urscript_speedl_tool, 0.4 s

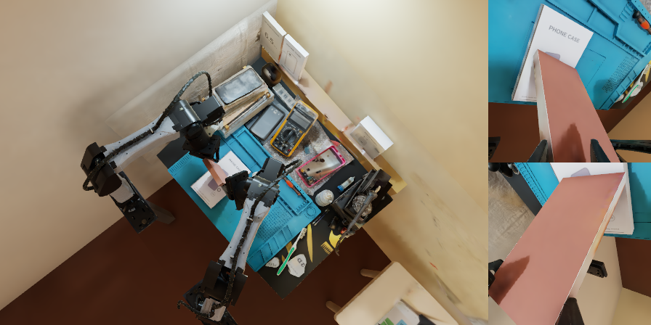R -60 1215 187, -62 74 26, 22 48 -85, 0. L -102 1206 272, 28 90 -34, 88 -38 -28, 36. Camera 1392, 0 98 21, 100 0 0

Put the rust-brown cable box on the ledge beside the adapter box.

speedl(in_tool([0.067, -0.013, -0.006, 0.02, 0.04, -0.03]), a=5) # right
rq_move(255) # right
speedl(in_tool([0.044, 0.018, 0.015, 0.02, -0.01, -0.01]), a=5) # left
rq_move(157) # left
